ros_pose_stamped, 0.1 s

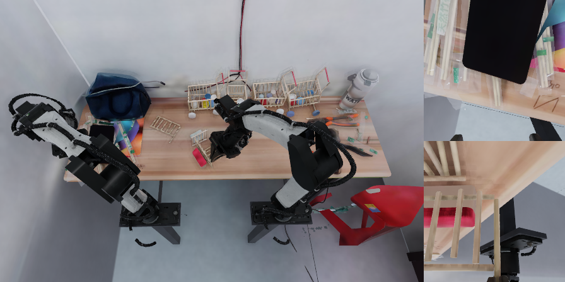R 165 7 100, -30 50 -81, -86 -52 0, 3. L 183 444 149, 18 4 -98, 26 -97 1, 46. Camera -193 18 894, 48 -1 -88, -1 -100 0
right_pose: {position: {x: 0.1655, y: 0.0072, z: 0.1004}, orientation: {x: -0.828, y: 0.468, z: 0.269, w: 0.152}}
right_gripper: {position: 0.0033}
left_pose: {position: {x: 0.1827, y: 0.4435, z: 0.1487}, orientation: {x: -0.987, y: -0.131, z: -0.094, w: 0.009}}
left_gripper: {position: 0.0464}

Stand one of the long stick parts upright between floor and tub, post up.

right_pose: {position: {x: 0.1662, y: 0.0111, z: 0.0944}, orientation: {x: -0.829, y: 0.468, z: 0.272, w: 0.142}}
right_gripper: {position: 0.0000}
left_pose: {position: {x: 0.1830, y: 0.4433, z: 0.1487}, orientation: {x: -0.987, y: -0.131, z: -0.095, w: 0.008}}
left_gripper: {position: 0.0476}
